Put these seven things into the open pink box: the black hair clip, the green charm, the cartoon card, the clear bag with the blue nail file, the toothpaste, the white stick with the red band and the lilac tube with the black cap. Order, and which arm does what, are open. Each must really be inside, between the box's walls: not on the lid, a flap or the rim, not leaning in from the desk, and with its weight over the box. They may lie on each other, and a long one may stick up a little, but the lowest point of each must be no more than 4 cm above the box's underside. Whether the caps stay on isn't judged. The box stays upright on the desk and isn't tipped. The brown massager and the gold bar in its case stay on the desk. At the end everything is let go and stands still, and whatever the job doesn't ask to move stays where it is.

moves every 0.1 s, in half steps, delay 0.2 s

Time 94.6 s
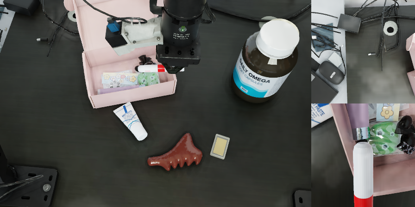C563 R504618329494600498504502600013 L425568351506588547599499490092

R428476527506514498490
R416482530506514498490
R437516520506512498490
R461536515506512500490
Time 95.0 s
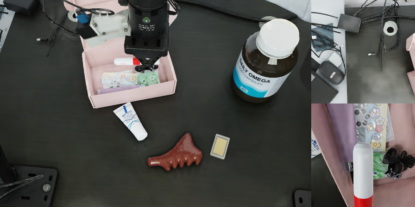C563 R493617332498600498508503600013 L425568351506588547599499490092

R481538511504512500490
R485532513504510502490
R492520507504508500490
R498520502
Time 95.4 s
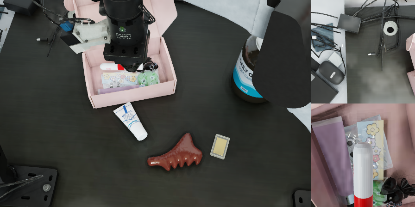C563 R487625334501600498512502599013 L425568351506588547599499490092

R498518502
R498518500
R498510500
R496506502
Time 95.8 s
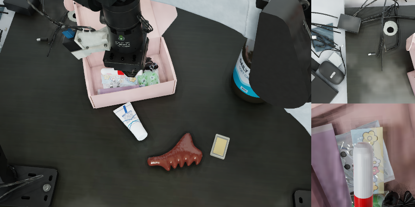C563 R486630334502600498514502599013 L425568351506588547599499490092

R496504502
R496504502
R498504502
R496496502
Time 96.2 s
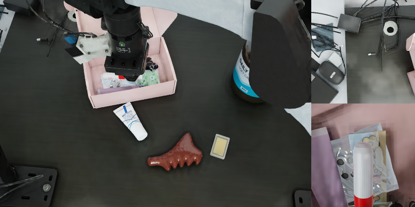C563 R486634334502600498514502599013 L425568351506588547599499490092

R496490502
R496488502
R496488502
R496488502
R496488502
R496488502
R496488502
R498488502
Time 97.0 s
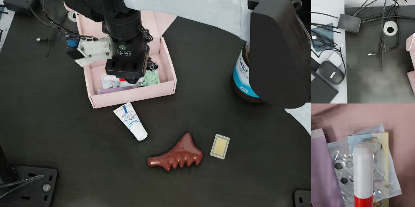C563 R487635334502600498514502599013 L425568351506588547599499490092

R498488502
R498488502
R498488502
R498488502
R498488502
R498488502
R498488502
R498488502
R498488502
R498488502
R498488502
R498490502
R498490502
R498490502
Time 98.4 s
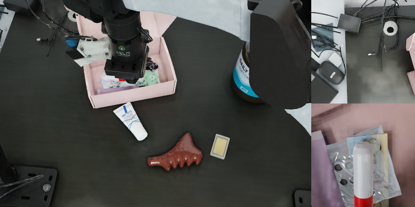C563 R486635334502600499515501599013 L425568351506588547599499490092

R498490502
R498490502
R496490504502500504514
R494490504502500504512
R492464507502500506509
R488438507502500506500
R487412509505510508500
R483404511507522512500
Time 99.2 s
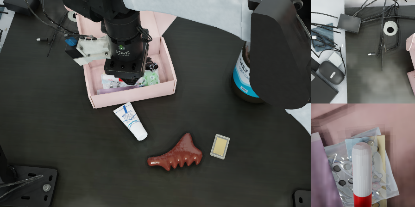C563 R486634334502600499515501599024 L425568351506588547599499490092

R490422495507536510528
R493432480505546508528
R499448456503552508513
R500456442505556510500
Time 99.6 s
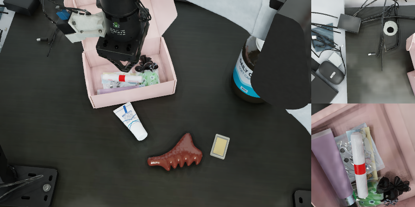C563 R485621334499600502526498597044 L425568351506588547599499490092

R509474429505558510500
R515492425502560506500
R521512426498562502500
R520520433498562502500
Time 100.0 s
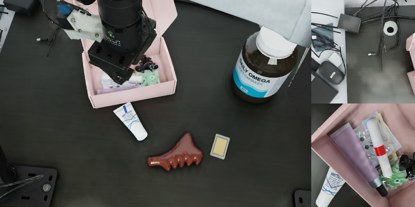C563 R486615324495600505549498587051 L425568351506588547599499490092

R515514457498546500500
R512518469500542502500
R507524480502540504500
R511528477500538502500
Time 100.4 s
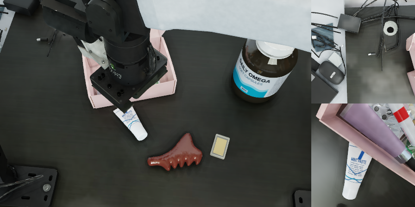C563 R488618312496600506569498572051 L425568351506588547599499490092

R509520483500530500500
R505518492500522500500
R502516500502516502500
R502516500502512502500
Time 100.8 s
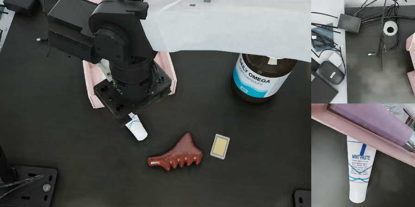C563 R489623309497600507581499559051 L425568351506588547599499490092

R502514500502510500500
R500514500500508500500
R500514502500508500500
R500516500500508500500
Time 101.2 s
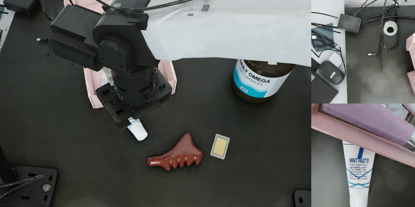C563 R489625308496600508584499555051 L425568351506588547599499490092

R502512500
R502508500
R502506500
R500504502
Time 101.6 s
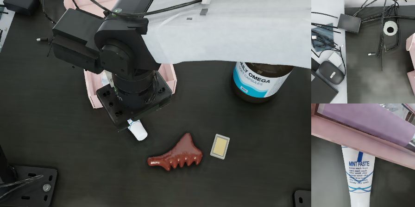C563 R489627308496600508586500552051 L425568351506588547599499490092

R500504500
hold
R500504502
R500504502
R500504502
hold
R500504502
R500504502
R500504502
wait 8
R496524500
R494540500
R500554498
R510548493497500492500
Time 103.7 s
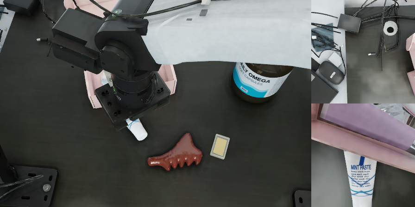C563 R488627309494599509586501551051 L425568351506588547599499490092

R510542493497500492500
R508536495498500494500
R508538495498500494500
R510538493497500492500
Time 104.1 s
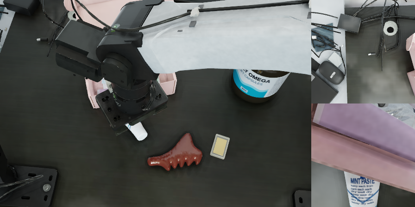C563 R487633309494599509586501551051 L425568351506588547599499490092

R510536495498500494500
R510532495
R512532493498500494500
R512530493497500492500
